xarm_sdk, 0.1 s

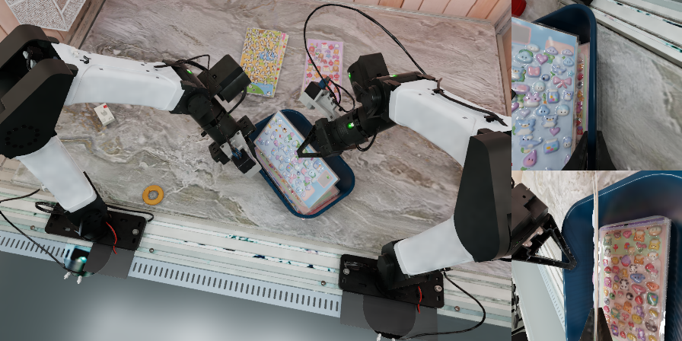R 205 -94 93, -17 68 -72, 53 -55 -65, 2. L 174 -3 61, -26 -66 -71, -66 66 -37, 8. Camera -145 -60 725, 42 8 -91, 18 -98 0
right.set_servo_cartesian([205.1, -94.4, 92.9, -137.9, -15.1, 30.3])
right.set_gripper_position(20)
left.set_servo_cartesian([173.6, -3.0, 61.2, -152.7, -37.2, -152.1])
left.set_gripper_position(70)

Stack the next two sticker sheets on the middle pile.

right.set_servo_cartesian([212.9, -104.8, 143.5, -134.1, -14.0, 30.0])
right.set_gripper_position(0)
left.set_servo_cartesian([183.1, -0.3, 57.5, -153.3, -35.0, -149.7])
left.set_gripper_position(0)
